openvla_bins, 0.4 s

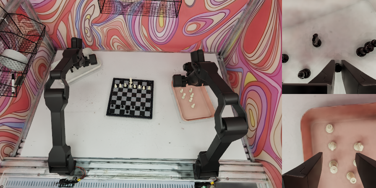R 249 -55 901, -4 17 98, 100 -5 4, 38. L -368 -189 1060, -16 0 99, 96 -22 15, 6. Camera 848, 2 -51 -86

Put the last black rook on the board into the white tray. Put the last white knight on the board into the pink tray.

138 131 105 128 130 132 179 128 116 100 129 128 128 56
